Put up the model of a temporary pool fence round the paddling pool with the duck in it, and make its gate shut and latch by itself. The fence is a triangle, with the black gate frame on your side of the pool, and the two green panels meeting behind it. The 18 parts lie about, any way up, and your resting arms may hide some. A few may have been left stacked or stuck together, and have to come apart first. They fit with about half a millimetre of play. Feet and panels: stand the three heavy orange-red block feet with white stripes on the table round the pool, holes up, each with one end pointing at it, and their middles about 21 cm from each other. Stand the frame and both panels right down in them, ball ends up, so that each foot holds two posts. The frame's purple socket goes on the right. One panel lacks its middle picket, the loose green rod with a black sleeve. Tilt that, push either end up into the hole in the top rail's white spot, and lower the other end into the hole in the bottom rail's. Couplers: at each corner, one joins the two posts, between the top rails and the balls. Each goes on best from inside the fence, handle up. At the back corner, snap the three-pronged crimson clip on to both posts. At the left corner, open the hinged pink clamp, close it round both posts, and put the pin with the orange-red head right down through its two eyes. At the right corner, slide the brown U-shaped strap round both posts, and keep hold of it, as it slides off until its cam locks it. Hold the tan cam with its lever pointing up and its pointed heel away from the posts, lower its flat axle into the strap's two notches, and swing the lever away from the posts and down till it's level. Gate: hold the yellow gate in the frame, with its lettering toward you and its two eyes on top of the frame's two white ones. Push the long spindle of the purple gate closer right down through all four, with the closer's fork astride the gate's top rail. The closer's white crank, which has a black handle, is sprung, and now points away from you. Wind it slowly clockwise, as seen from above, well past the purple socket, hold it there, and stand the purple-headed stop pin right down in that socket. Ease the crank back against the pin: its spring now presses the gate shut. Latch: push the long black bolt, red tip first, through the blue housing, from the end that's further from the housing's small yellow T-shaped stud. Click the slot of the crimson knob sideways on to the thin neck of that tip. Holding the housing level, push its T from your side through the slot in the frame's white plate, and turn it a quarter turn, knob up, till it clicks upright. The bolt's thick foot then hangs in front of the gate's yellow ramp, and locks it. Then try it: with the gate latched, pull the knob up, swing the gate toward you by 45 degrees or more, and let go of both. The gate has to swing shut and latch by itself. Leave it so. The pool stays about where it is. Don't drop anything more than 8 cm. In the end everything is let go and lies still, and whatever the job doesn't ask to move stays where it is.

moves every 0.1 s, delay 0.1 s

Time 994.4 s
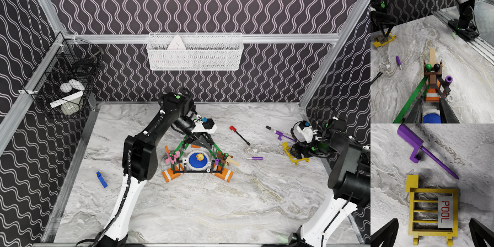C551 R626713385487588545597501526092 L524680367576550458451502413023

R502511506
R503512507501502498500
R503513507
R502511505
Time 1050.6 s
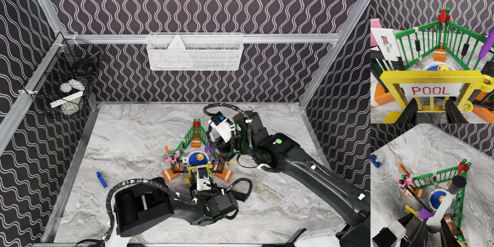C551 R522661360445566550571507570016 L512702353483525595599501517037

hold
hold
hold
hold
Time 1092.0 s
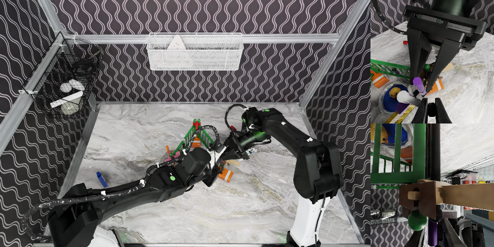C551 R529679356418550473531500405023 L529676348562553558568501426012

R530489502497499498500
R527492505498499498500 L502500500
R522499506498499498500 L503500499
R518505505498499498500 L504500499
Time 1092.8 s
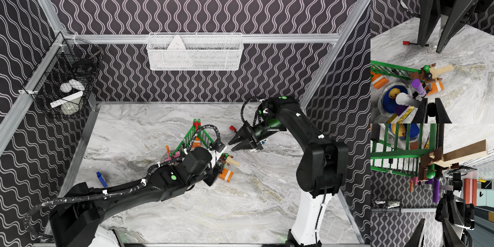C551 R539669360416549477529505405023 L530676349562553558568501426012

R505513498496499496500 L507500501
R505513499496499496500 L506500502
R505513499496499496500 L505500503
R504512499496499497500 L505500503
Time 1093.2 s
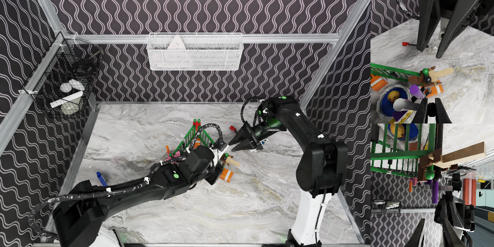C551 R539670360417550476530504405023 L531676350562553558568501426012

R504508498497499498500 L505500503
R502503497 L505500504
R501500496 L504500504
R500499496 L503500503
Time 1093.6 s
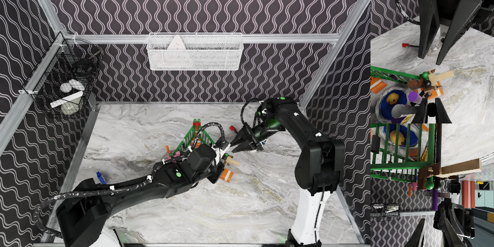C551 R540673361418551475531503405023 L533676351562553558568501427012

R500499496
R500499496
R500498496
R500499496
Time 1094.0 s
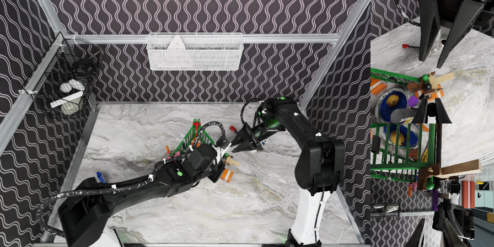C551 R540673361418551475531503405023 L533676352562552558568501427012

R500499496
R500499496
R500499496
R500499496
R500499496
R500499496
R500499496
R500499496
R500498497 L500501499500501500515
R500498497 L500500499500501500515
R500498497 L500500499500501500512
R500498497 L508493496501502496500
R500498497 L508493496501502496500
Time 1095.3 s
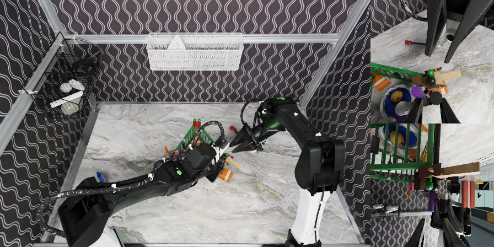C551 R540673361418551475531503405023 L531678353559555559569504428025

R500498497 L508493496501502496500
R500498497 L508493496501502496500
R501498497 L507493496501502496500
R501498497 L507494497501501496500
R500498497 L506494499501501496500
R500498497 L505494499501501496500
R500498497 L505494499501501497500
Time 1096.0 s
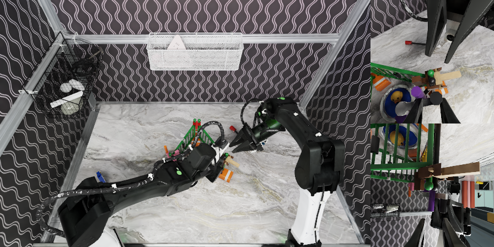C551 R540673361418551475531503405023 L531678353559555559569503428025

R500498497 L505494499501501497500
R500498497 L504494499
R500498497 L504494499
R500498497 L503495500
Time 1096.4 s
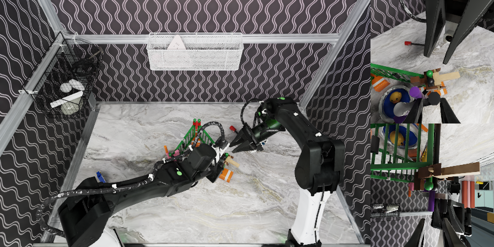C551 R540673361418551475531503405023 L532677352561554559568502427025

R500498497 L500497501
R500498497 L498500501
R500498497 L497502500
R501498497 L497502499
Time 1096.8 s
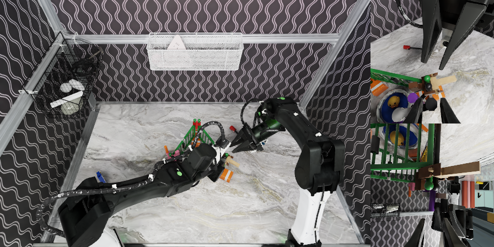C551 R540673361418551475531503405023 L533676352562551559568502427025

R501498497 L498502499
R500499496 L498502499
R500499496 L498502499
R500500496497500500500 L498502500
R501500496 L498501500
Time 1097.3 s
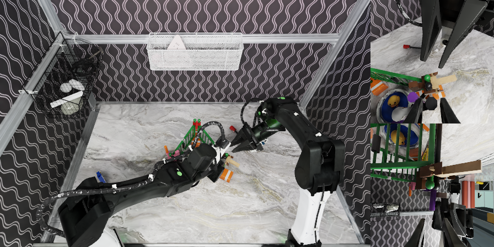C551 R540673361418551475531503405023 L533676352562552559568502427025

R501500496497500499500
R501500496497500499500
R501500496497500499500 L500498500
R501500496497500499500 L501498500
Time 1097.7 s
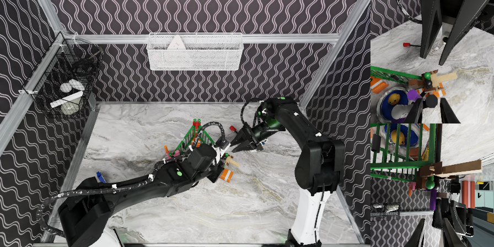C551 R540673361418551475531504405023 L532677352561553558568502427025

R501500496497500499500 L501498500
R509512504515489494513 L492498493499500502500
R518524513533478489513 L484499486497500505500
R523529524544470486507 L477494481497501505500
R525530532549467486500 L472492479497502506500
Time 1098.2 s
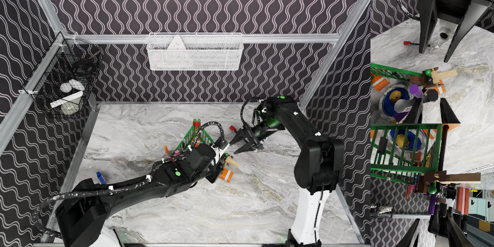C551 R542675362423558475541515410036 L530676351560555558568502427025

R525528542551465486500 L467485501498497505500
R526527549553464485500 L463480523499493505500
R527527558554462484500 L456472542500489505500
R527528566556461484500 L452461550502488503500
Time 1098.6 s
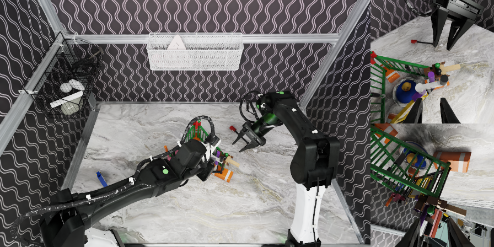C551 R549682369440577477572539443036 L519667355554556562574504432025

R527529575557460483500 L448458545502488503500
R527529582558459482500 L446460538500489503500
R527528588558457480500 L439467529497487503500
R526526592557456479500 L434472523494486503500
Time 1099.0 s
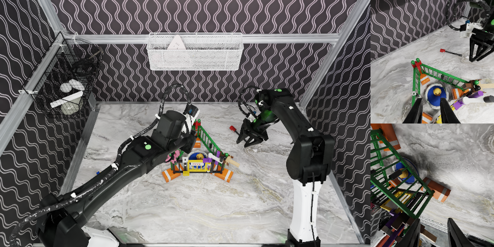C551 R556690380458590487591541490036 L501651372542554573585506447025

R526524595555455477500 L426486513488482501500
R525522597553455475500 L421496505484479499500
R519519595549463479500 L420514491478475497500
R512516592545470483500 L422526480474473495500
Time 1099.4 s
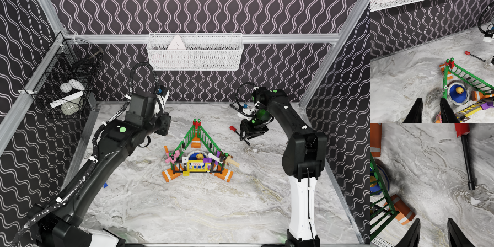C551 R564700394477597502590521539036 L475646379524561576595501469025

R505521575534479489500 L427535467470470493500
R499528559525486493500 L429537459469468491500
R497519550521492496500 L434536448468466489500
R496508545521495498500 L438534440468464488500
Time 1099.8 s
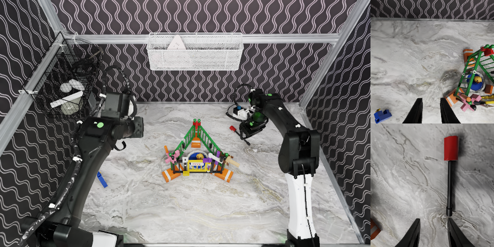C551 R566710400483598506583511554036 L450655371504580560600492504025

R495499544521497499500 L446532431468462487500
R494496543521498499500 L451531424467460486500
R494494543521498499500 L455526431473462487500
R494494543521498499500 L457523440478464489500
